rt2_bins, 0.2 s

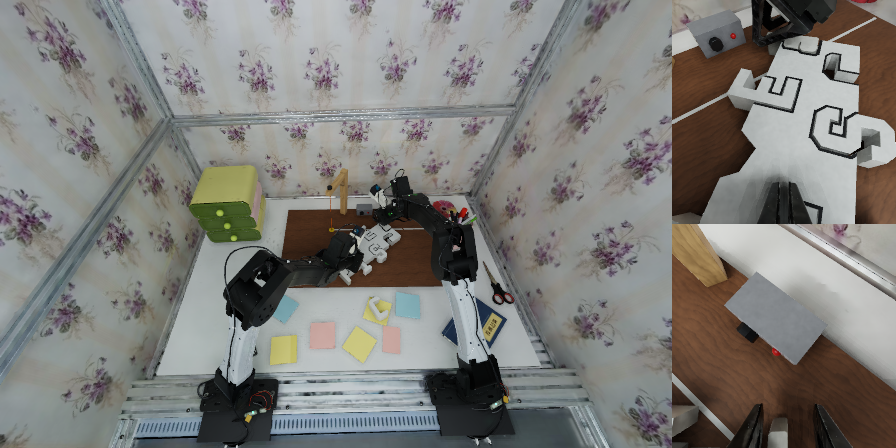R 597 -136 45, 47 38 -79, 62 -78 -1, 33. L 424 -38 54, 66 -49 -57, -60 -80 0, 7. Camera -124 35 866, 64 0 -77, -2 -100 -2

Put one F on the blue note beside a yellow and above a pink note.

0 128 128 127 128 128 128 168 128 128 128 128 128 128 238
